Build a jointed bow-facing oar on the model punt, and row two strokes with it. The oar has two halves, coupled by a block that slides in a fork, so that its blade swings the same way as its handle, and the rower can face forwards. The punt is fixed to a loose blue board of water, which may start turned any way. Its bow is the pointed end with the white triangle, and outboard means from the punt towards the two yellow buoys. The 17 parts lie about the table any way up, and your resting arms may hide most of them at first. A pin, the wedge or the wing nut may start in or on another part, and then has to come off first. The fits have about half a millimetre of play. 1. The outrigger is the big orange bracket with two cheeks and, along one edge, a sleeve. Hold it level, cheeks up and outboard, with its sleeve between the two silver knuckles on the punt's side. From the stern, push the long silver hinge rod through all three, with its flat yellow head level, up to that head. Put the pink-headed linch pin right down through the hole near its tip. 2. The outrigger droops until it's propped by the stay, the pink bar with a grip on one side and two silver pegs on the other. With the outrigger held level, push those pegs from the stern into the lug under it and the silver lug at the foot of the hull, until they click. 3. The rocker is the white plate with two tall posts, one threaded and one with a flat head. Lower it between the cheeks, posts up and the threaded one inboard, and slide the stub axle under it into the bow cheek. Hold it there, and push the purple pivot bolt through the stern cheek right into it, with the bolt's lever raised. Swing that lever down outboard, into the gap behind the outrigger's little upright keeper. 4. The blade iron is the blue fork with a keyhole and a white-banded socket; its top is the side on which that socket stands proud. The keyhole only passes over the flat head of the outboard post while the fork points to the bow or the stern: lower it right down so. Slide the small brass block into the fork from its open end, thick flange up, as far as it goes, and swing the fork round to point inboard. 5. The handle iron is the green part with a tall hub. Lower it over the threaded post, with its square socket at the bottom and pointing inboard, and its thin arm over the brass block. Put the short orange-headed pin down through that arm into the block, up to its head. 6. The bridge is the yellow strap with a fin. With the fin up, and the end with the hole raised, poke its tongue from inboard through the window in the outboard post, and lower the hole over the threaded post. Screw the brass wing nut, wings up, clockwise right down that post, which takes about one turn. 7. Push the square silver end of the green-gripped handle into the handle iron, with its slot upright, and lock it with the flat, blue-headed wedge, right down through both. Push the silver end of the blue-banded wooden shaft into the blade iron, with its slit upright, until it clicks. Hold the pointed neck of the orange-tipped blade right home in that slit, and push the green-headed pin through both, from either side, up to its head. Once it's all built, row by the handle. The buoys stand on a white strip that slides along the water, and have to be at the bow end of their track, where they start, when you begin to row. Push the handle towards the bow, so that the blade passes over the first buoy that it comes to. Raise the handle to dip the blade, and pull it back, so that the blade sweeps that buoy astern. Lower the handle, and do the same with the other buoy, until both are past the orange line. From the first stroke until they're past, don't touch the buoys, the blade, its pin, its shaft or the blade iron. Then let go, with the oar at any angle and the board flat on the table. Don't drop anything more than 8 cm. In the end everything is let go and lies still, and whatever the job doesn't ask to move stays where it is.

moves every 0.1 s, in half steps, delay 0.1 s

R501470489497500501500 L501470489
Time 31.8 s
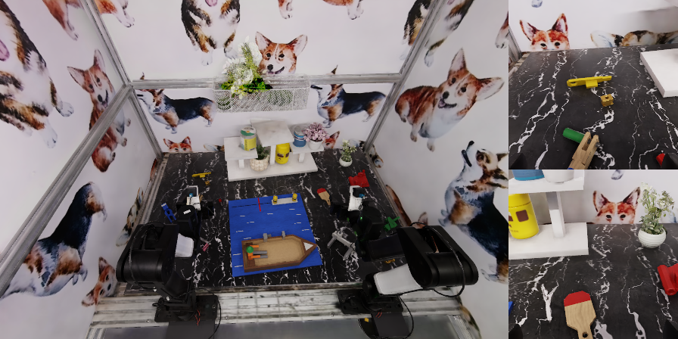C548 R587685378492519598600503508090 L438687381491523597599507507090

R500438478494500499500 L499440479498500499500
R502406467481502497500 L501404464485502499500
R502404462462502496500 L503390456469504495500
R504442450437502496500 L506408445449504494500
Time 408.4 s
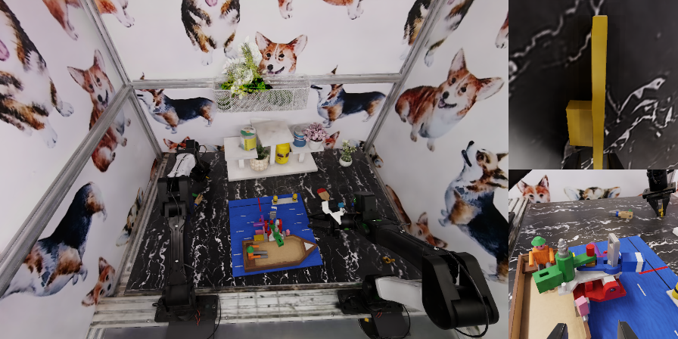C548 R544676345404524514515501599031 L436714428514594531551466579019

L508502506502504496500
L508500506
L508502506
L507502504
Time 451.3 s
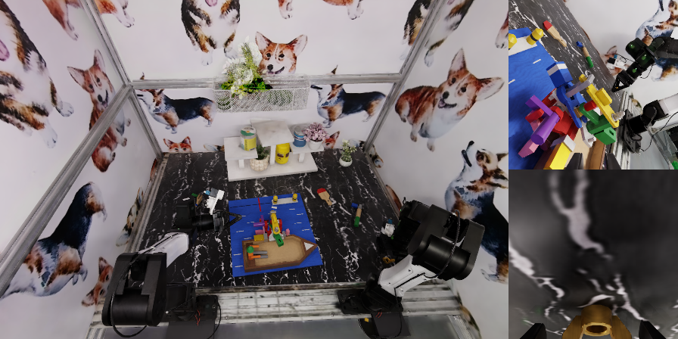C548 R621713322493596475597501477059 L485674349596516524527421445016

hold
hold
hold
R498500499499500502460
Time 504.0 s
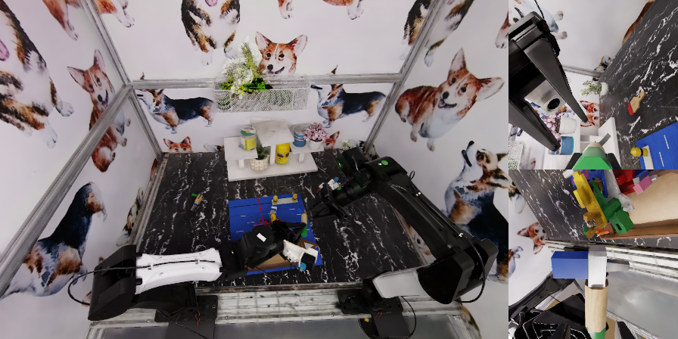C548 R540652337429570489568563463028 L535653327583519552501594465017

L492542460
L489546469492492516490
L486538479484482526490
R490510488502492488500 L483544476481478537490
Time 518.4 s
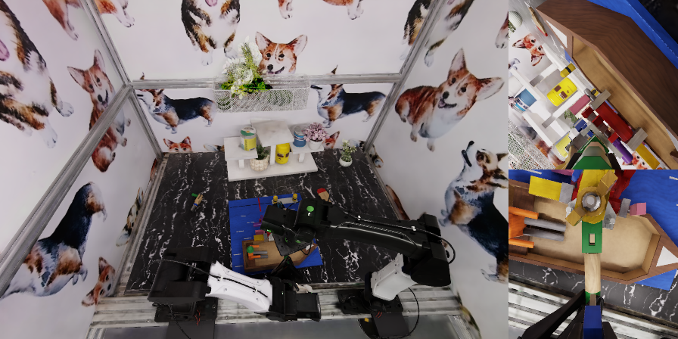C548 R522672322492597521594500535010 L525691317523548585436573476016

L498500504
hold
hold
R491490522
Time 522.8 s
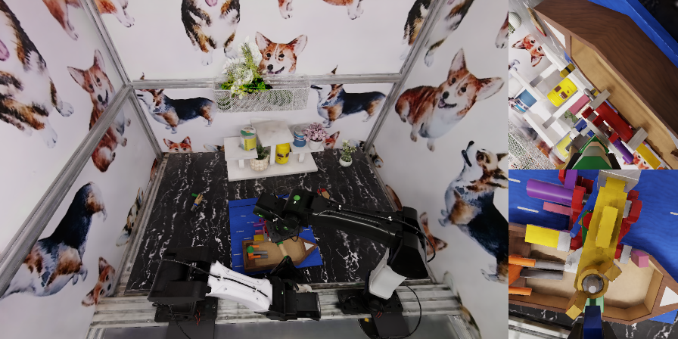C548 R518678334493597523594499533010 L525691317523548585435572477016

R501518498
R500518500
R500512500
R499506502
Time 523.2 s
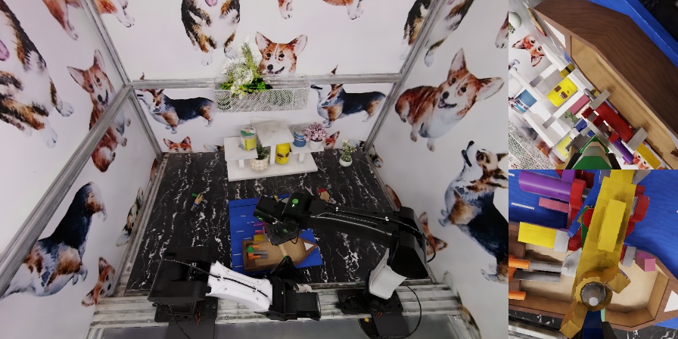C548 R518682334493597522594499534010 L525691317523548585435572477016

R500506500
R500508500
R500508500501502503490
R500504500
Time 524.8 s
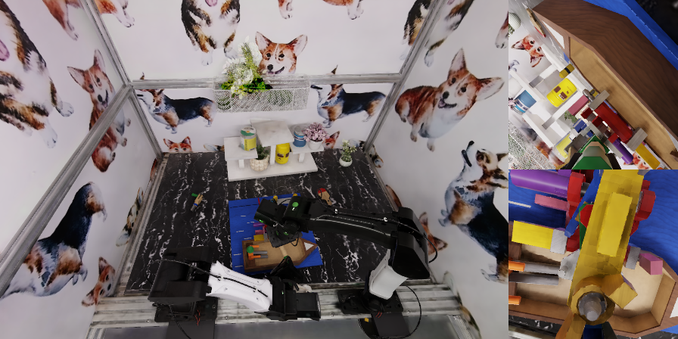C548 R518685333492597522594500533010 L525692317522548585435572476016

R499498502500500500511
R499498502500500500509
R500496500
R501496498
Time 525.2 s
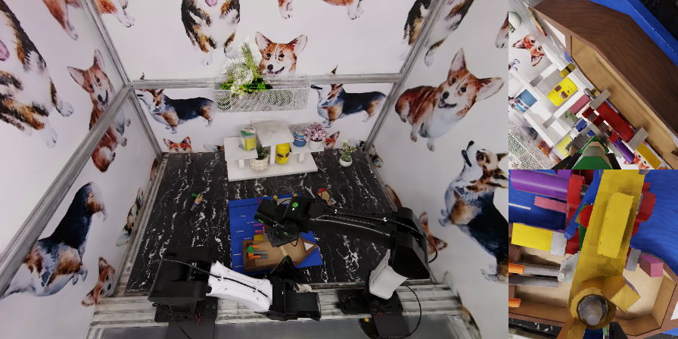C548 R518685334492597523594500533021 L525691317522548585435572477016

R501496498
R501484494
R500472491
R499458488
R500452487
R504464488
R505476487
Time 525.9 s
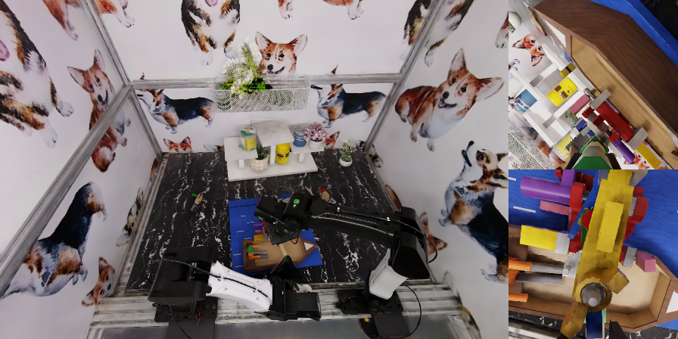C548 R518680334492597523595500532021 L525691317522548585435572477016

R505484487 L498500499500500500514
R501484489 L498500499500500500511
R498484490 L498500499500500500510
R497484492 L510512485489506499500
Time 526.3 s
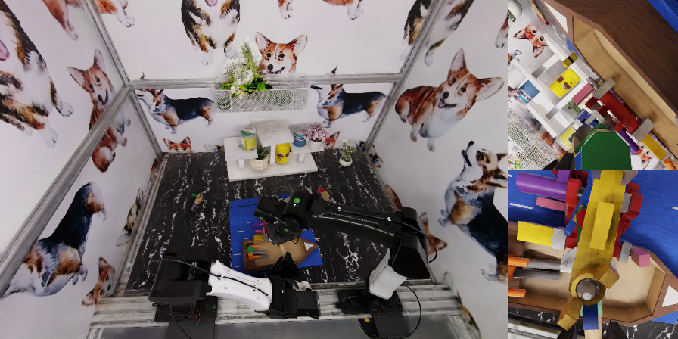C548 R519680333493597522595499532021 L523689320518542589435573479027

R497486494 L516518479486510497500
R499488497 L516518479486510497500
R499490497 L509512473486508497500
R501492498 L501506471486508497500
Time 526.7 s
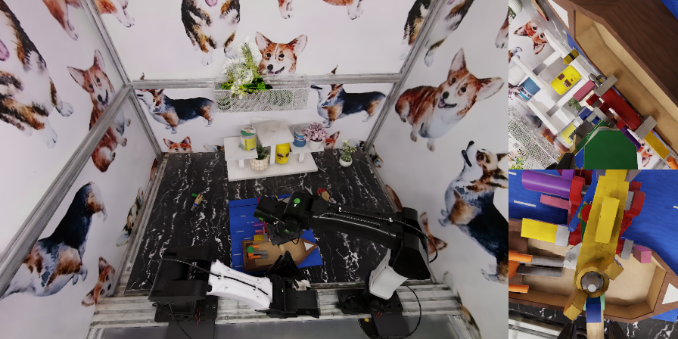C548 R518679332493597522595500533021 L523689319519543588435573479027

R498496499 L495498470489506499500
L494496481490504497500
L492496485492502498500
L492496485494502499500
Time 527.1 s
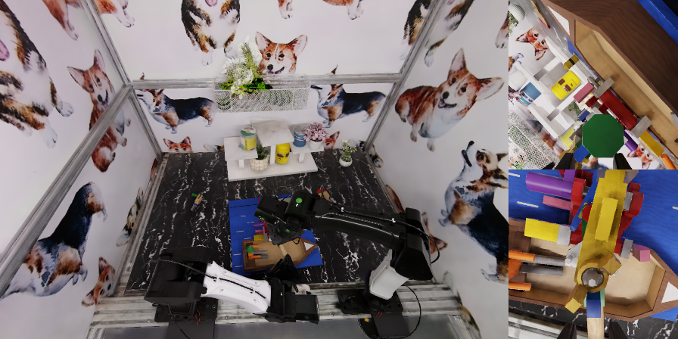C548 R518678332492597523595500533021 L523688317522545587435573479027

L492496480493502501500
L492494480494502499500
L493492483494500499500
L498492487493500496500
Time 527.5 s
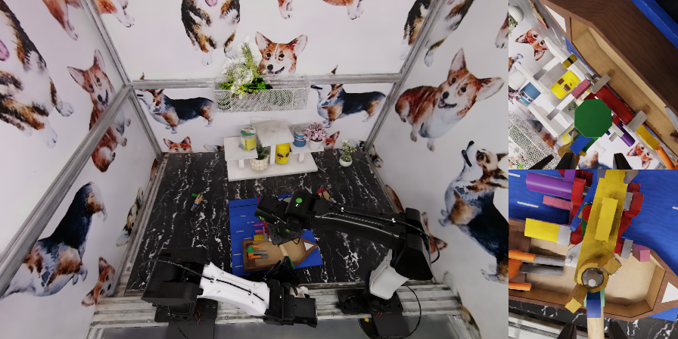C548 R518678332492597523595500533021 L521688315521546586433571479027

L501492489493500496500
L502496492495500497500
L505496491495500497500
L506496492495502497500
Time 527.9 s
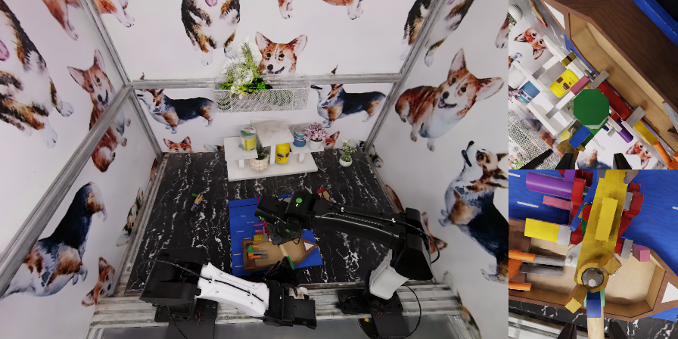C548 R518678332492597523595500533021 L520687314521546586433571478027

L506498492495502497500
L505500494495502497500
L505500496
L504498497
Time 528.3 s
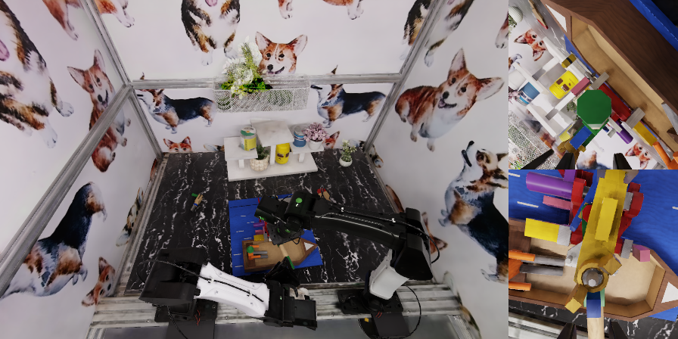C548 R518678332492597523595500533021 L521687314522547585434572477027

hold
hold
hold
hold
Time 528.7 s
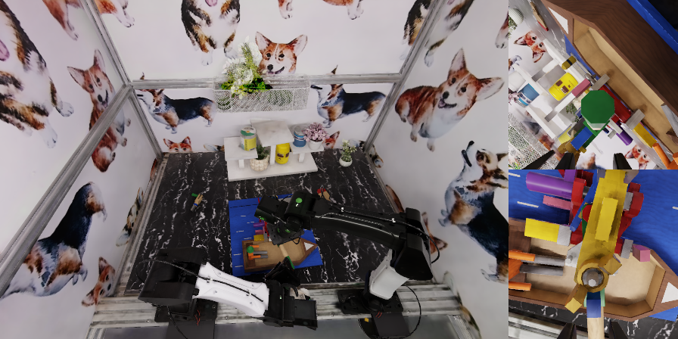C548 R518678332492597523595500533021 L521687313522548585434572477027

hold
L495494488
L490486477
L463472472
L439462475
L438470488
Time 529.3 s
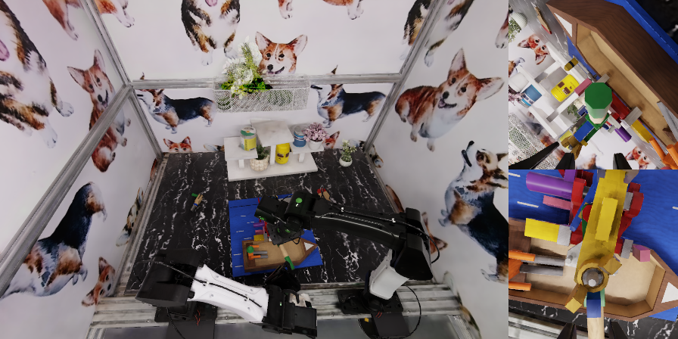C548 R518678332492597523595500533021 L519683308525548584436573477027

L425476501502492505512
L413486511502490510512
L406486512503492511507
L400484511495482509500
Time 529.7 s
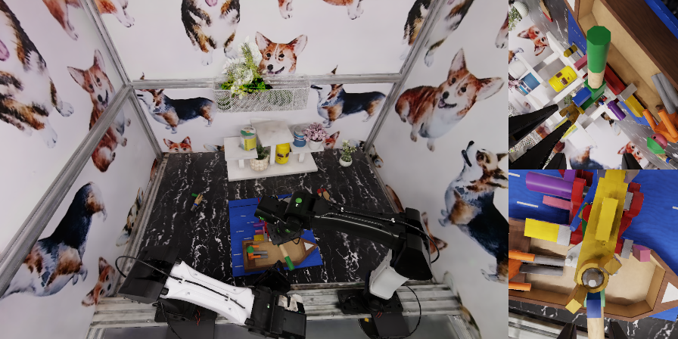C548 R518678332492597523595500533021 L510677308525549584439575474039

L397486511486472509500
L417496511486474509500
L416490510483470507500
L409486509480466503500
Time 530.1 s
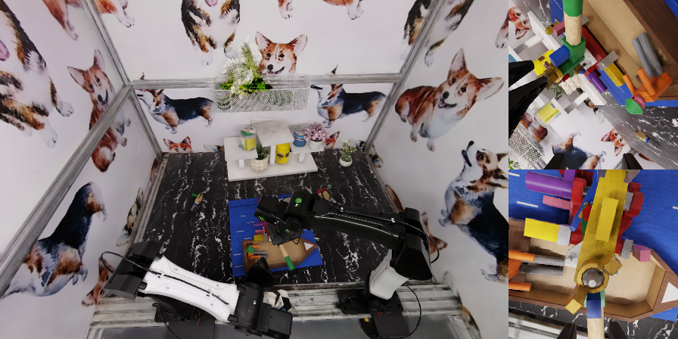C548 R518678332492597523595500533021 L499674308516555582442573463039

L424488507485470503500
L417484513483466502500
L409484513480462503500
L424488512485470503500
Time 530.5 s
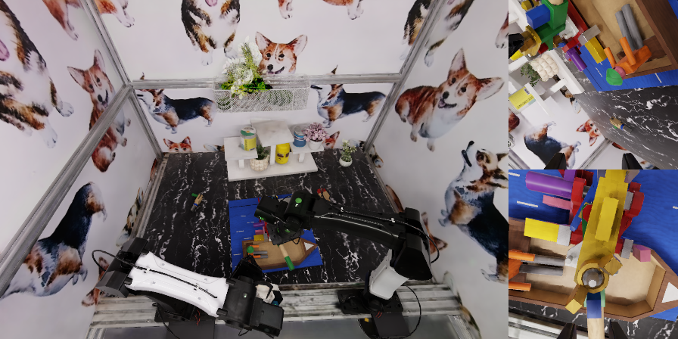C548 R518678332492597523595500533021 L489671309506563578452570447039

L417488515483468502500
L410492521481464501500
L426494520485470503500
L425498526484470501500
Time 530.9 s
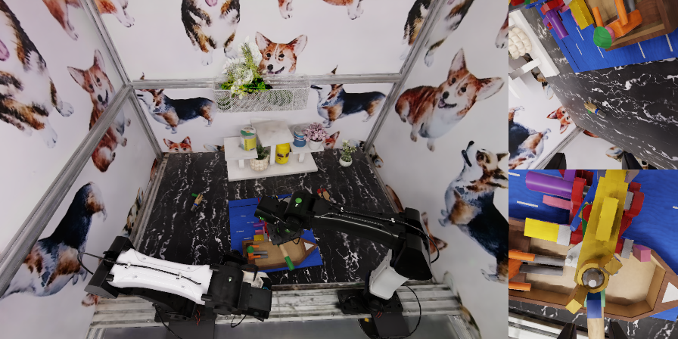C548 R518678332492597523595500533021 L477668312498570572466567434039

L424506533481470501500
L440508527485476503500
L445518532483478502500
L451532542479478501500
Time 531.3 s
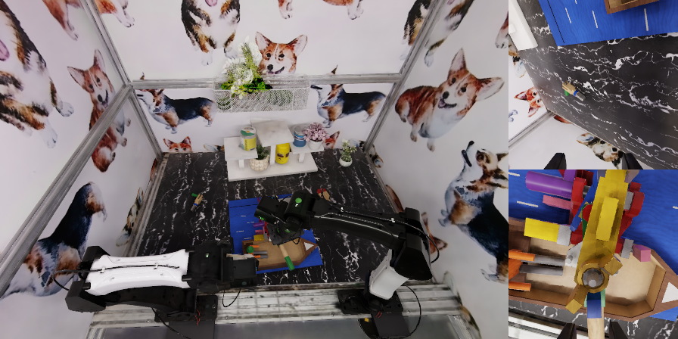C548 R518678332492597523595500533021 L468667317491575565482563425039

L460532538482482504500
L472534537482488500500
L485540542481490497500
L475548557480478492500
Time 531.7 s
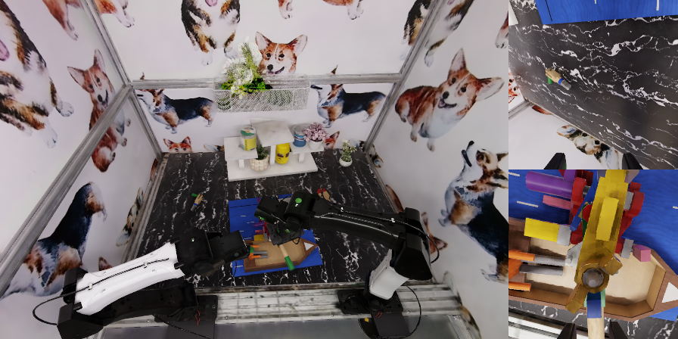C548 R518678332492597523595500533021 L460670325483581557499557418039

L478548563480478487500
L484550569480480483500
L486554574481480481500
L497546553484490487500
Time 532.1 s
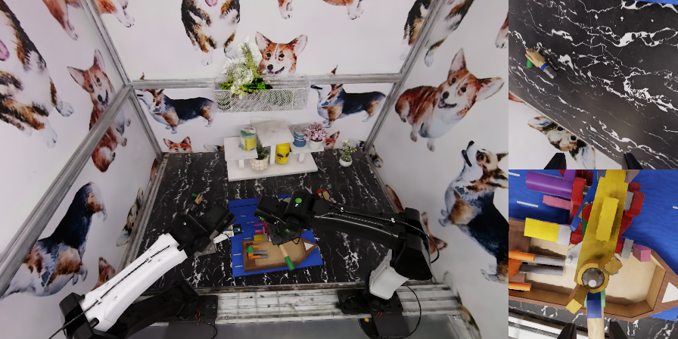C548 R518678332492597523595500533021 L453674335480586546521550416039

L497546553486488484500
L492546559486482479500
L488538548489484483500
L488538557490482481500
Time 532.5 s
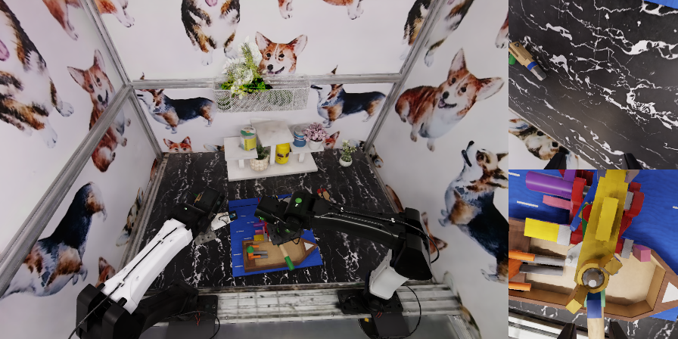C548 R518678332492597523595500533021 L449681343480591537536542417039

L489532564492478476500
L491528556494482481500
L488530562495478479500
L486532565495474475500
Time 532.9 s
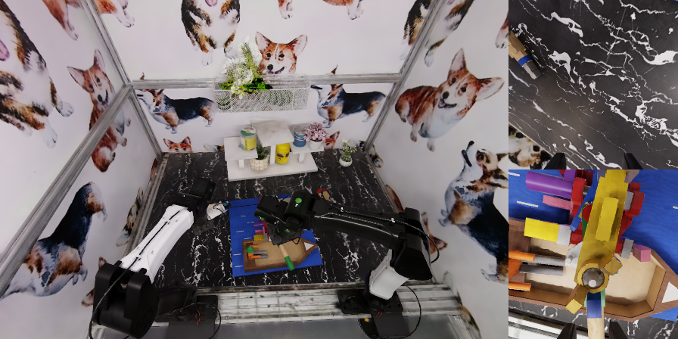C548 R518678332492597523595500533021 L447685350484594531548535420039

L488526557497478480500
L484532561496474478500
L484534564498472474500
L487528554498476478500
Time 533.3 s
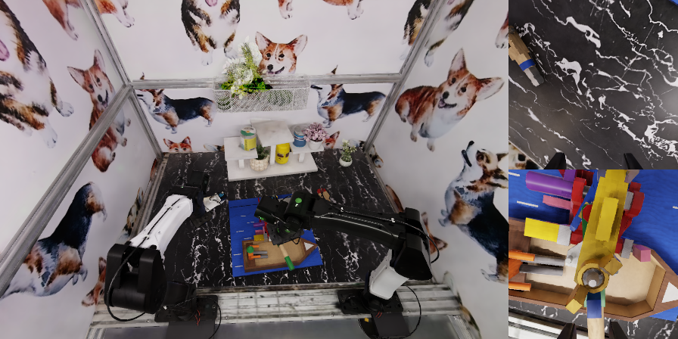C548 R518678332492597523595500533021 L443688359489596527562528427039

L483534559499472477500
L483536563498468474500
L483532554498474478500
L480538560499470477500
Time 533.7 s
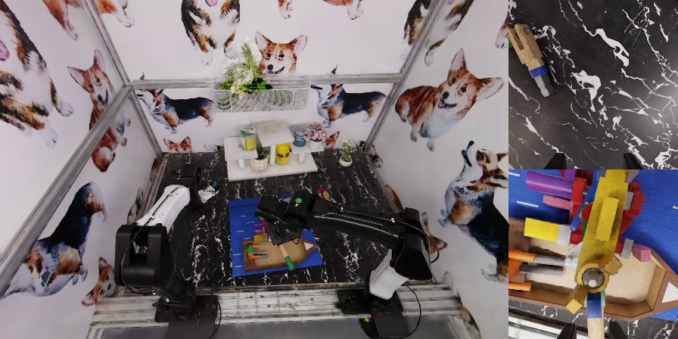C548 R518678332492597523595500533021 L439692368493597525575521438039

L482538560499468472500
L484532552499474477500
L482536556499472477500
L485536551499474477500
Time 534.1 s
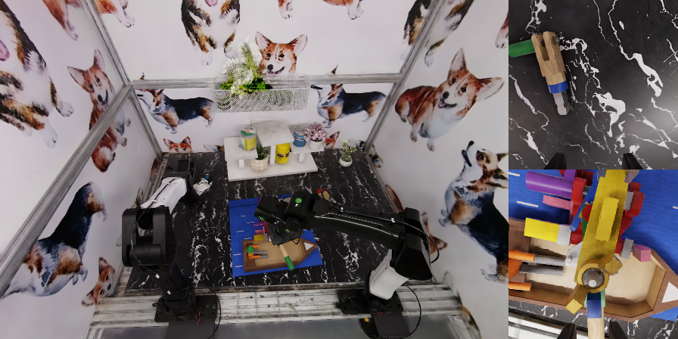C548 R518678332492597523595500533021 L436695375499597525585514449039

L484536552500474478500
L482536547500480482500
L487534538498486486500
L488530536499490488500
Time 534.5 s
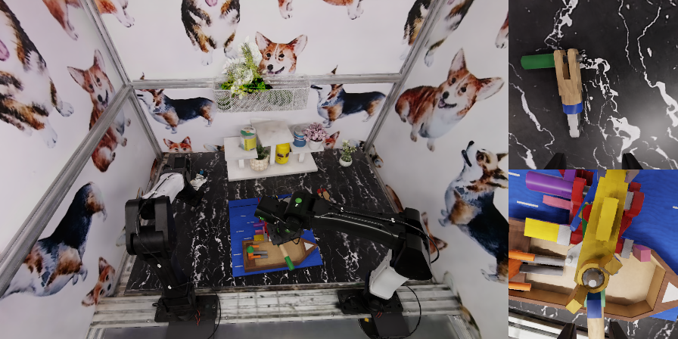C548 R518678332492597523595500533021 L433698383503597525591508459039

L489530530498494490500
L489530521497494492500
L490528519497496492500
L490528519497496492500
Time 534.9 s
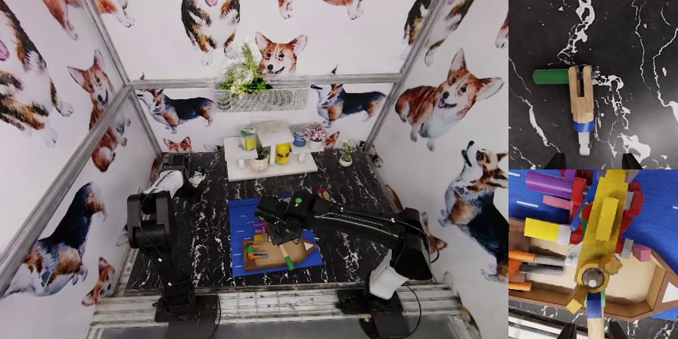C548 R518678332492597523595500533021 L432700386505596526592506462039

L490528519497496492500
L490528519497496492500
L494528512498498495500
L495526509
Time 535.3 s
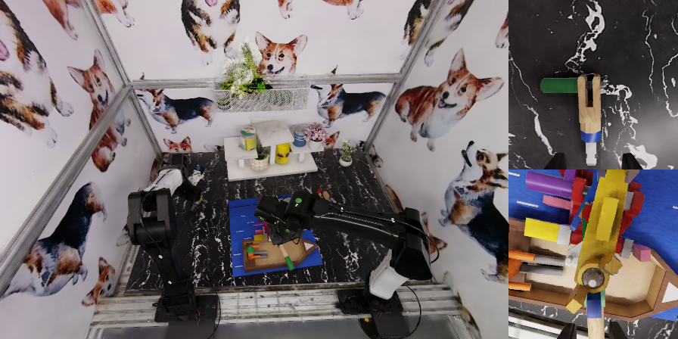C548 R518678332492597523595500533021 L431700389505596527593505463039

L496524503
L497524501496498495500
L497524501496498495500
L497524501496500495500
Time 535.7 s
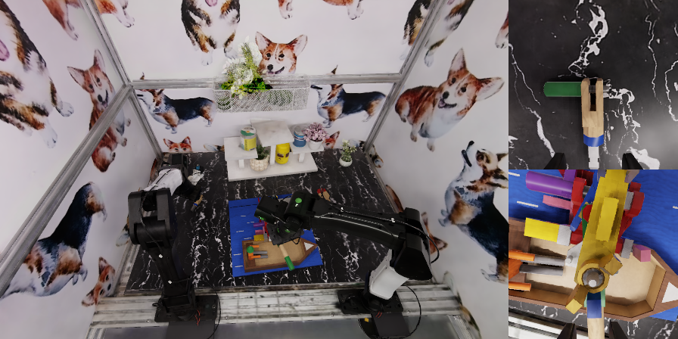C548 R518678332492597523595500533021 L431701389506596527593505463039

L497522501496500495500
L497514501
L499504502
hold
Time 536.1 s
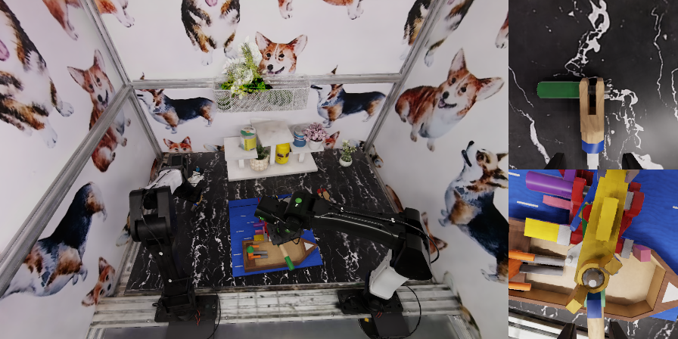C548 R518678332492597523595500533021 L430704389507597525593502464039

hold
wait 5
L503518504
L503532508499500497500
L503540511
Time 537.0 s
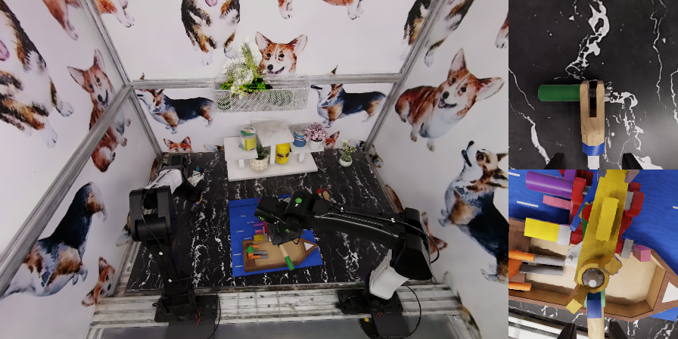C548 R518678332492597523595500533021 L431704390508596526593502464039

L505540507
L506534505
L507528504
L507526499
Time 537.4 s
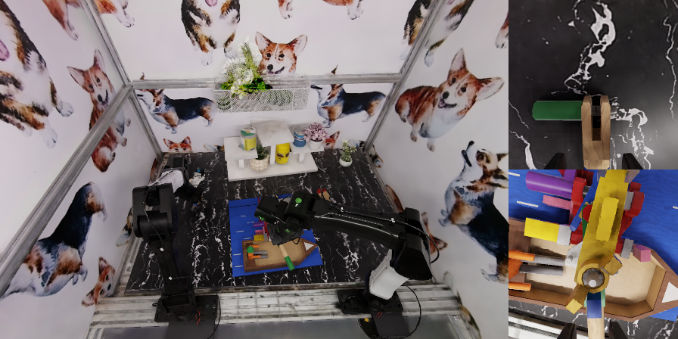C548 R518678332492597523595500533021 L430709393508596527593502464039

L509528496
L510530494
L511532492
L512532490
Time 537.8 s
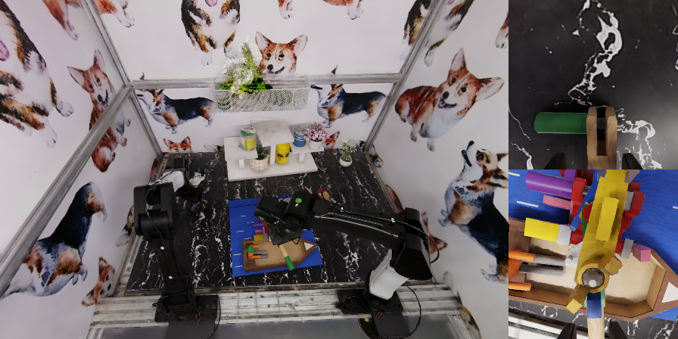C548 R518678332492597523595500533021 L430711394508596528593503464039

L511528488
L511522488
L509518487
L510518485
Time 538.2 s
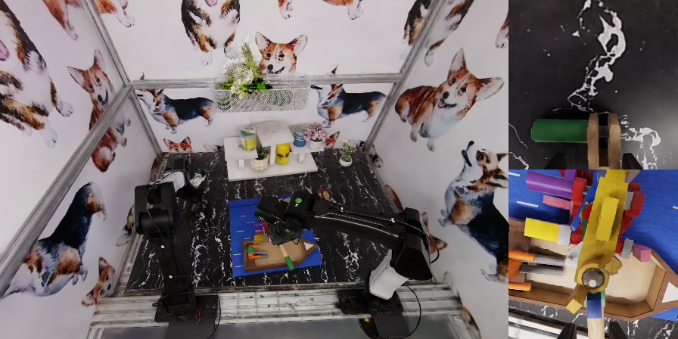C548 R518678332492597523595500533021 L430712394508596528593503464039

L510518485
L510518485495500497500
L509514487
L506510492
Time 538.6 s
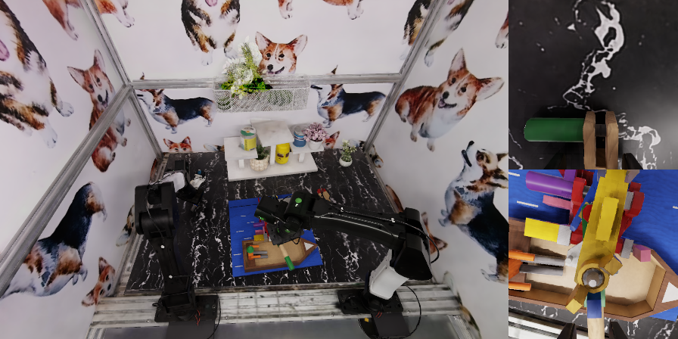C548 R518678332492597523595500533021 L431714393509596526593502464039

L504504497
hold
hold
hold
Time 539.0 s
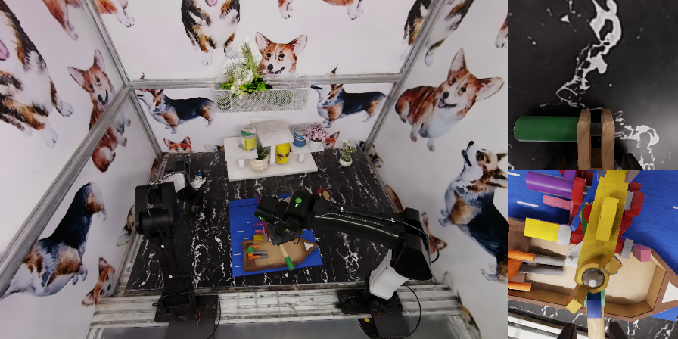C548 R518678332492597523595500533021 L431714393509596526593501464039

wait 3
L500500500500500500461
L500500500500500500461
L500500500500500500482
L498500499500500500482
